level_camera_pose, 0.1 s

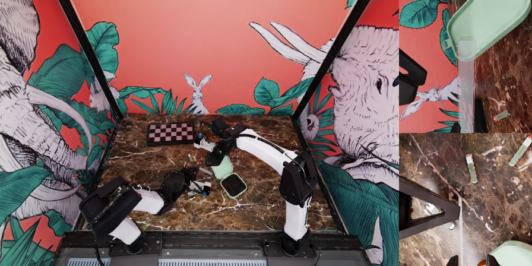R 44 735 425, -43 90 -2, 46 23 86, 22. L -7 774 414, 53 32 78, -17 95 -28, 11. Camera 880, 0 78 63, 100 -1 0
R511684356457590498546523586022 L498694353553532578483595472011

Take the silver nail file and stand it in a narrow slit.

R510684355457590494543526586022 L499691354554527579487596476000
